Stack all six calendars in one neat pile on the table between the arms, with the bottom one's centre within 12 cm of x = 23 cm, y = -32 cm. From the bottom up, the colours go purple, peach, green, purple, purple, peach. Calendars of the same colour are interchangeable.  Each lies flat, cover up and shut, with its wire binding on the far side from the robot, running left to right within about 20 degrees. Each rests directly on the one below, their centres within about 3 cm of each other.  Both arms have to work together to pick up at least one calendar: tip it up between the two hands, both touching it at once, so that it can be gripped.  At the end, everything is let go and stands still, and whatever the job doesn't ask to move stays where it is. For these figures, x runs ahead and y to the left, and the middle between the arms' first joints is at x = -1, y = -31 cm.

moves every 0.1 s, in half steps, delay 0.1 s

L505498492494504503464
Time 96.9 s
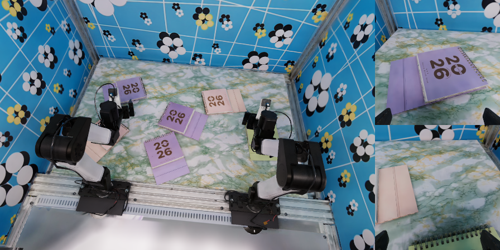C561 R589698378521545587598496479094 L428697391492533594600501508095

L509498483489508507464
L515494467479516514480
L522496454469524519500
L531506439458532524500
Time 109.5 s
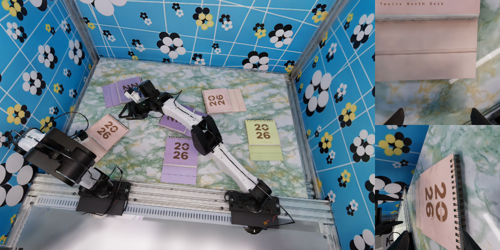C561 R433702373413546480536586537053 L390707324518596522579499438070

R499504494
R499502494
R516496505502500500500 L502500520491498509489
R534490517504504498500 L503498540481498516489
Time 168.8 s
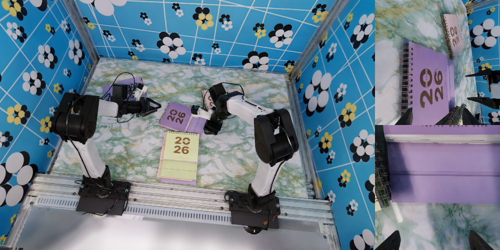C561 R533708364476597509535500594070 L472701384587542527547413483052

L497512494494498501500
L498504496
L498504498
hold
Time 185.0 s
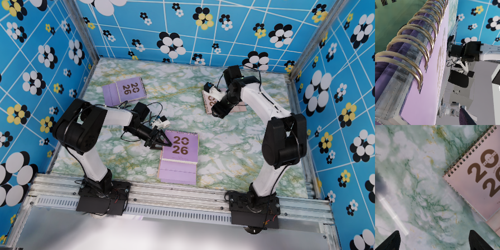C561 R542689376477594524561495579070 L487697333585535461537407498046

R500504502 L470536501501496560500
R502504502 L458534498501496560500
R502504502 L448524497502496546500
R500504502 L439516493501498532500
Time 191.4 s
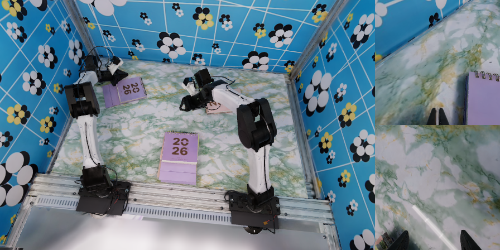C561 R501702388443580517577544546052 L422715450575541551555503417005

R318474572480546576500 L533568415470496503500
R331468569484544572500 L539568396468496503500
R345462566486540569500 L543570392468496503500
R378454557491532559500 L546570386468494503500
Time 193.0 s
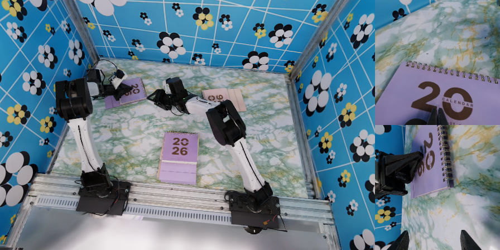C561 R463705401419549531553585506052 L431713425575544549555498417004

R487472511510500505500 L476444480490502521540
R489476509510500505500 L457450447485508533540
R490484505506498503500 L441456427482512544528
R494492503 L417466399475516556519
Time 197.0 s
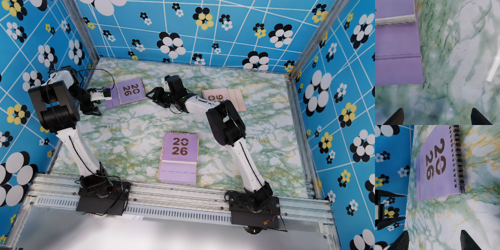C561 R461702402417546533551585510052 L398708389529595510528501404070

L510490523499498486488
L521488560503496470493
L531496586506494455500
L543502599505494443500
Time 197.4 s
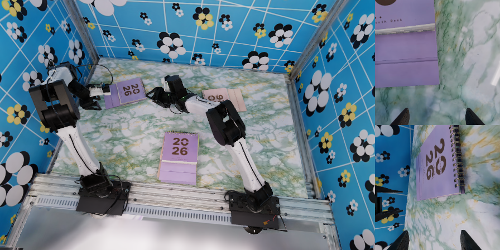C561 R461702402417546533551585510052 L398706397534593515528505404059

L551498602506492435500
L552492588505492437500
L552488570501492442500
L546488542496494454500
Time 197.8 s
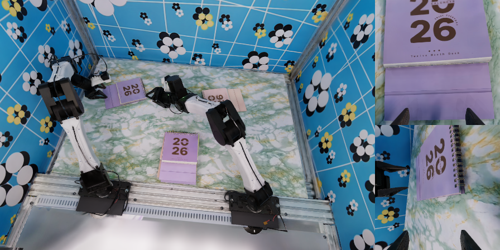C561 R461702402417546533551585510052 L401707415555581523531506405059

L538490527493496462500
L533494507490496473500
L528500496488498481500
L525504488487498485500
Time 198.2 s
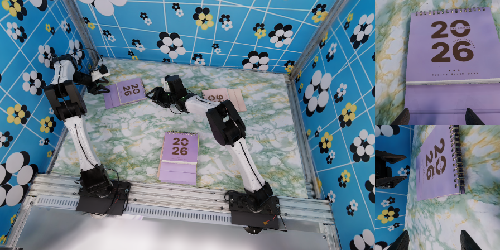C561 R461702402417546533551585510052 L404706422564572526533505406059

L521506488489498489500
L517506490489498489500
L517508490489498491500
L515508491489498491500
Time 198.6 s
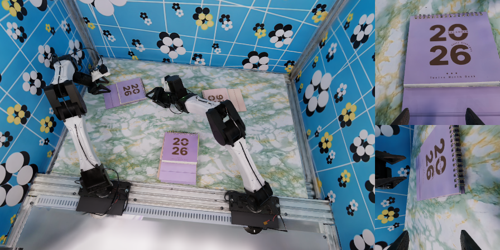C561 R461702402417546533551585510052 L404705421566571526533504406059

L517508490489498491500
L515508491491498491500
L517508490491500491500
L517508490491500493500
L515508493491500493500
L515508493491500493500
L515508491491500493500
L515508491491500493500
L515508491491500493500
L515508493491500493500
L515508493491500493500
L513508493491498493500
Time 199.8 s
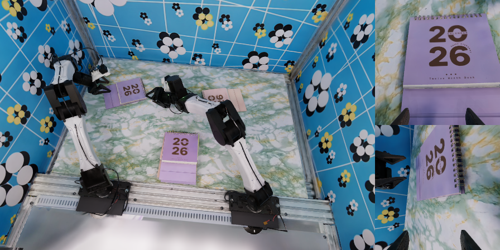C561 R461702402417546533551585510052 L405705421566570526534503406059

L511510493491498493500
L511510493492498495500
L511510493492500495500
L509510493492500495500
L509510493492500495500
L510510495494500495500
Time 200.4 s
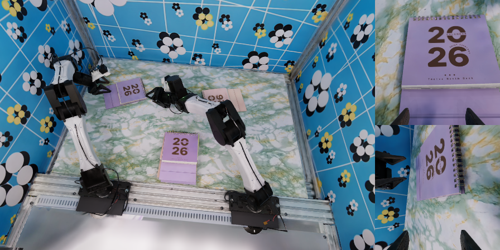C561 R461702402417546533551585510052 L405705421567570525534502406059

L510508495494500495500
L510508495494500495500
L510506495494500495500
R515490513500502500500 L516526499494500497500
R530480525 L522546502496500496500
R558470549500504500500 L522558502496500496500
R585460573 L518560502496500496500
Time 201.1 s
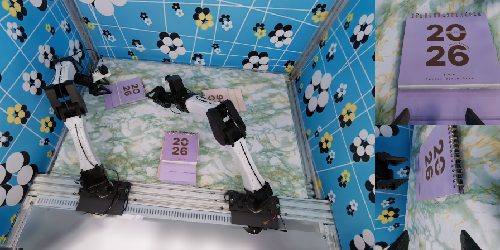C561 R462701404418546533551585509052 L406708420567570524534500406059

R608470589502506502500 L513548507
R618484592 L508546505
R607518577498500498500 L514546503496498496500
R590544563494498497500 L520544502494498497500
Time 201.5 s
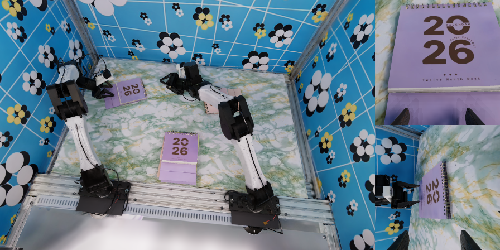C561 R480693421419542540550586509052 L407714421567570524533501406059

R561552537492496495500 L533534505494498497500
R540546521494494497500 L543524508496500496500
R512528501496492498500 L563524511496506498500
R499510492498490500500 L581524513496510500500
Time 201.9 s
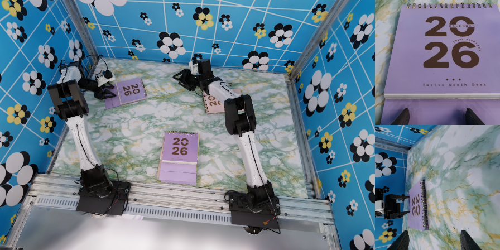C561 R493700430421545541551586505052 L409715422569568526535500406059

R495502490500492500500 L600524515494514503500
R495500492500494500500 L602524515494512503500
R495504492 L602524513492510505500
R497504494 L596526514492506505500
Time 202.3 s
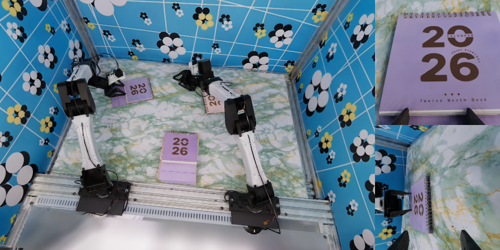C561 R493700430420545540551586506052 L425715426571567521527501404059

R497502494 L592526514492506505500
R497504494 L591526512490504505500
R497502494 L593526512492506505500
R497502494 L594528514492506505500
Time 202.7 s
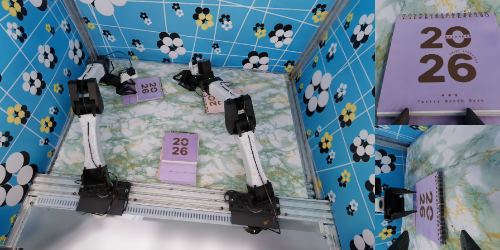C561 R493700430420545540551586506052 L438715428572567518523501403059

R497502494 L581528513492504505500
R497502494 L569530510492500505500
R498502496 L543528506492498505500
R497502494 L524528504493496507500
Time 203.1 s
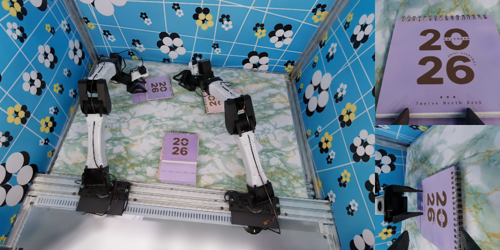C561 R493701430420545540551586506052 L450715430573567515519501402059

R498502496 L506512501493496507500
R498504496 L500496502495496506500
R498504496 L490480499495498506500
R498504496 L478466496495498506500
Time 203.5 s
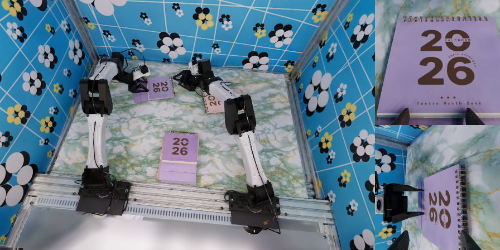C561 R493700430420545539551586506052 L452714430573567515520499402059

R500504496 L471454494497498506500
R500502498 L469450491495498506500
R500504498 L452470476492498523512
R498504498 L439484467491498539512
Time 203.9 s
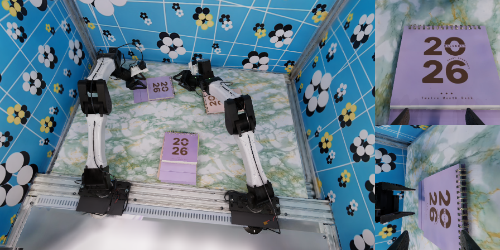C561 R493700430420545539551586506052 L449707430572568514521499402061

R498504498 L430502454487498553507
R498504498 L423498450489500561500
R500504498 L420492453492500565500
R500504498 L416490453492500565500
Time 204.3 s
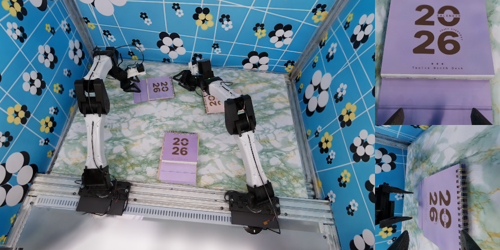C561 R493700430420545539551586506052 L441708425557582510522496402070

R500504498 L424492460493500559500
R500504498 L435494463492500551500
R500504498 L454492474495500537500
R500504498 L468488483498500524500
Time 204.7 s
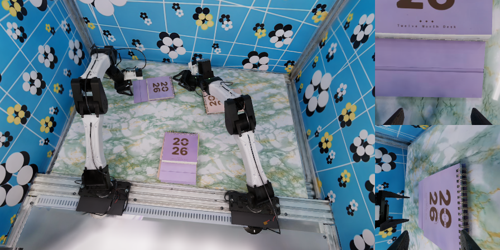C561 R493700429419545539551586507052 L432709420536593506523498403070

R500504498 L481482490499500516500
R500504498 L487478493501500512500
L492476495503500510500
L492476497503500508500
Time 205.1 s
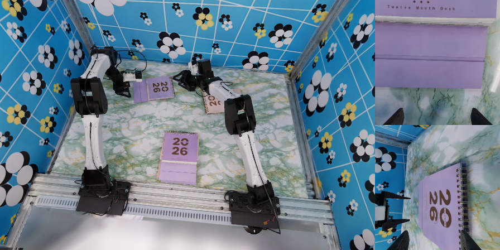C561 R493700429419545538551586507052 L429710418530595504523497403070

L494476497503500508500
L494476497503500508500
L494476497503500508500
L494476497503500508500
L494476497503500506500
L494478497503500506500
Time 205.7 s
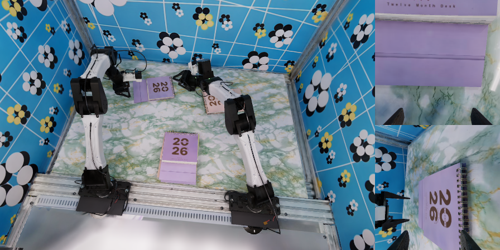C561 R493700429419545538551586507052 L429709418529596505523498403070

L498484498
L498492498
L500494498
L500494498
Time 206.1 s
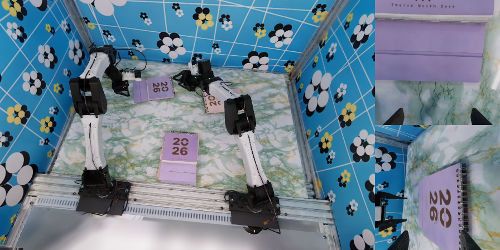C561 R493700429419545538551586507052 L428707418528596505523499403070

L500494498
L500494500
L500494500
L500494500
L500494500
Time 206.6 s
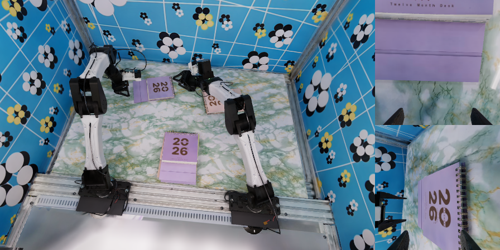C561 R493701429419545538551586506052 L428707418528596505523498403070

L500494500
L500494500
L502494500
L502494502
L502494502
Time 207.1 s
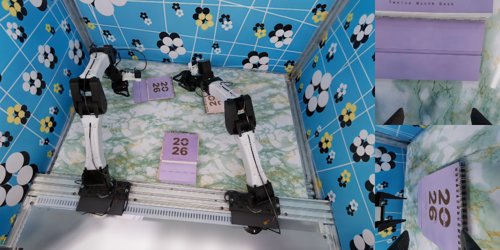C561 R493701429419545538551586506052 L428707418527596505523498403070

L502496502
L500496502
L500496502
R496522498500504500500 L502522504502504500500
R494546497500506500500 L506548503502506500500
R494562499502506500500 L506562503502506500500
R488560505504506502500 L505566506502506500500
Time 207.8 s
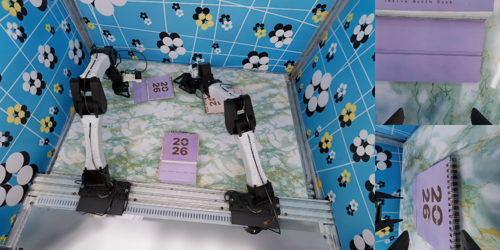C561 R493706428420547538552585504052 L429710417527596504522497403070

R482550504502504502500 L503558514506504499500
R480544498498504500500 L503558514
R475550486492502497500 L503564508
R470556480486502495500 L505564506500502500500
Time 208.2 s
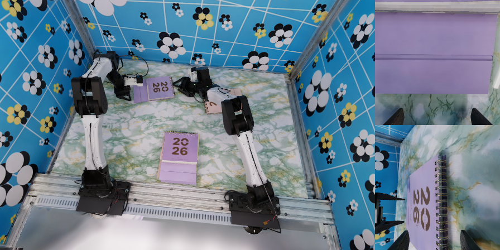C561 R492711428419544539550586507052 L429716417527596505521499402070

R456556476484500495500 L510560505
R444556475482496496500 L516562499494502499500
R431552472482492496500 L526562496494502497500
R429548468480490496500 L534562497494504495500
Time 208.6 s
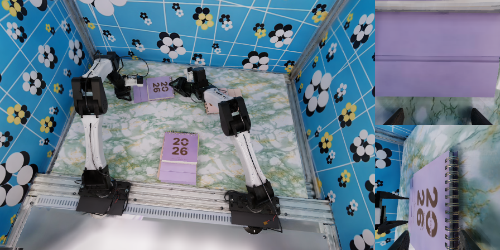C561 R486711428418542539549587510051 L429716418527596506521500402070

R431542464480490498500 L542560498493506493500
R428534456480488502500 L550558500495506490500
R421514451483486512500 L556558499495508488500
R423492448484486519500 L560558499495508486500
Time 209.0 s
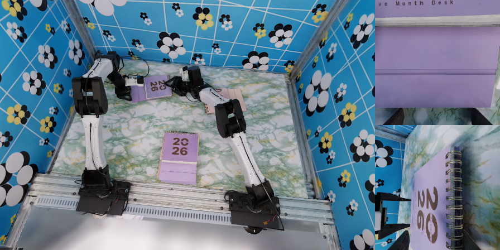C561 R480711429417541537548587510052 L430716418526596507521501402070

R438446455485488531500 L556558497495508486500
R453400466489490541500 L550558496493506487500
R466398479493512533500 L538560493491504487500
R466398483496532524500 L532560493491504489500
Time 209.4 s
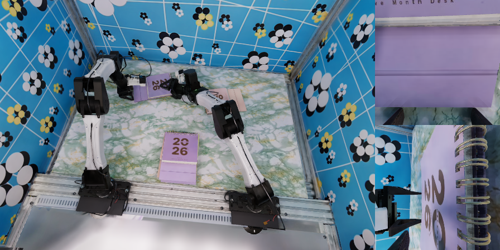C561 R475710425412535533538592503052 L432716419527596508520502402070

R474390496501558514500 L530558493491502491500
R481380512507578507500 L528556494491502493500
R486370523514590503500 L530556495491502493500
R491358533520598498500 L534554495491502491500
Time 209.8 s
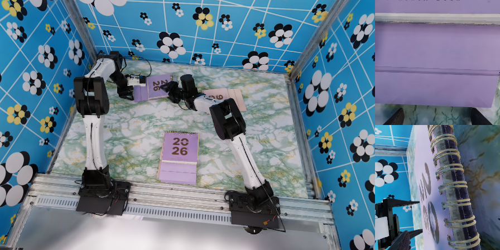C561 R475710422425541552539591484052 L432716419527596508519502402070

R491348533528598496500 L536554497493502491500
R494346525529598491500 L538552501493502491500
R502362522524568496460 L540552501493502491500
R516380523520540502460 L540552501493500491500
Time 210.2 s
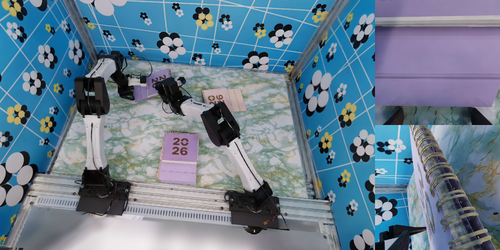C561 R469702423455543579540588475043 L433716420527596508519503402070

R526412522514522505466 L530524499493500491500
R517430515509512511483 L536496497493500489500
R513432507506510505487 L518470494493500491500
R506426503506508505488 L495450488492498495500
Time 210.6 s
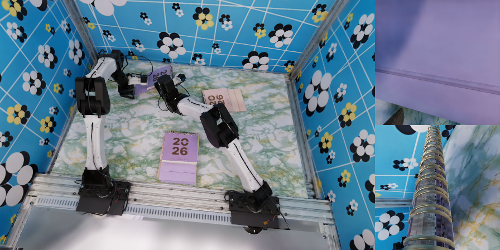C561 R471697425464538585538589476013 L433714420525596509519504402070

R504400502502506522488 L477440484490498495500
R504374502499506540490 L464436481490498495500
R514372481499498538490 L456442480492498495500
R523372460505488534490 L456458476490498495500
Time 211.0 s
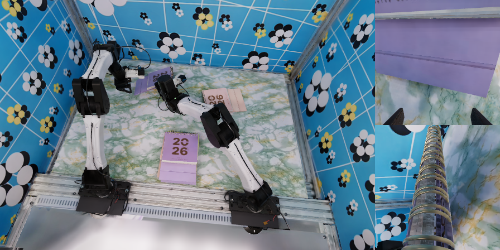C561 R471697424463541583534589471013 L431701421525596510520505402070

R540370430509476531490 L474486474487500493500
R549366415515466531490 L490500483489502493500
R553364397517458533490 L503516488489502493500
R552358387519450532490 L505522494491502493500
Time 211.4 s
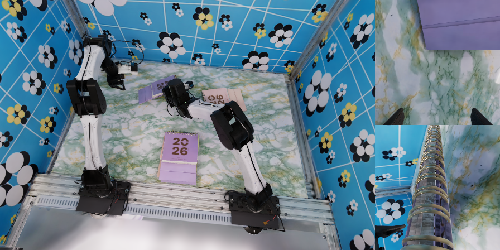C561 R481697410452548573532587464013 L426695419525597508521503402070

R548354381523444534490 L504526498493502493500
R544352380525440536490 L504530498493502493500
R537358388527442534490 L504530500493500493500
R531370395525446530490 L504530500493500493500
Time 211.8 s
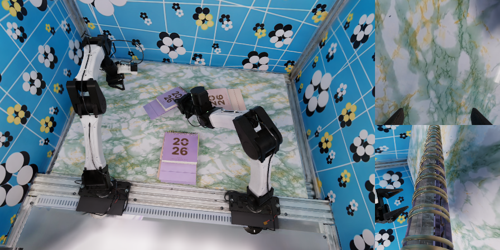C561 R494692389433547557532588465013 L426694418525597508520503402070

R517384416524454526490 L504530500493500493500
R510398433524462522490 L504530500493500493500
R501412462524474518490 L504530500493500493500
R496424480523484514490 L504530500493500493500
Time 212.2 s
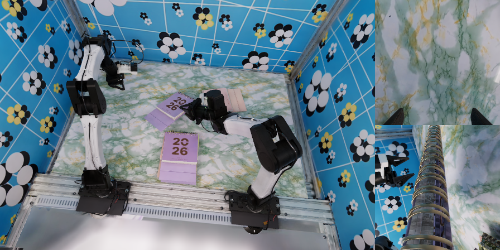C561 R500685376419541542531591471013 L426694418525597508520503402070

R492428497523490512490 L502530500494500495500
R494428503523494512490 L500526500494500497500
R494426505523496512490 L498514500
R495428506521498512490
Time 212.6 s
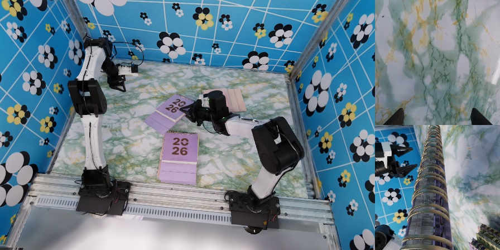C561 R500685373417540539531591473013 L426698418527596505520499402070

R497428508521498512490
R497428508521498512490
R497428508521498512490
R497428508521498512490
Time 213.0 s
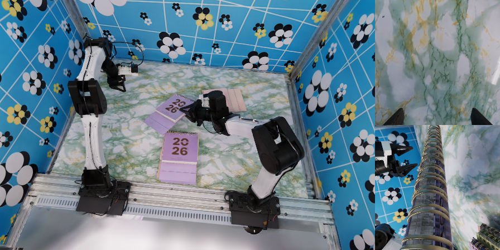C561 R500685373416540538531591473013 L426697418527596505520499402070

R497428508523498512490 L500504500
R495432508521500510490
R495440508519500508490
R495446506517500509490
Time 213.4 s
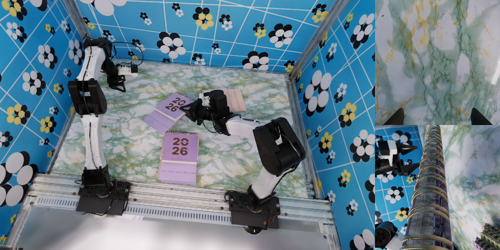C561 R500683373416538539530592475013 L426698418527596505520499402070

R497446508517500509490
R497446508517500509490
R497446506517500509490
R497446506517500509490
R495446506517500509490
R495446506517500509490
R497446506517500509490
R497446508517500509490
R497446508517500509490
R497446506517500509490
R497446506517500509490
R503454484517488509490 L526496496495490494482
R509460461515478511490 L549492492491480487482
R519474420513458513490 L591486484480464478490
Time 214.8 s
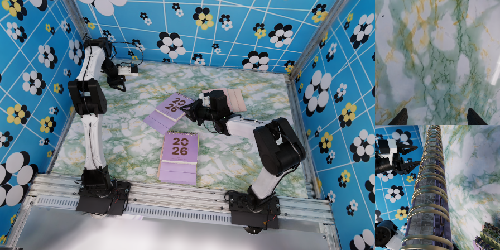C561 R500683372415537537530592475013 L427698418528596505522498402058

R525484391511442515490 L628482477473452468500
R528492365509428515490 L660480468466440459500
R529498349507420515490 L674476465462430455500
R525498353505424516490 L673458477468424455500
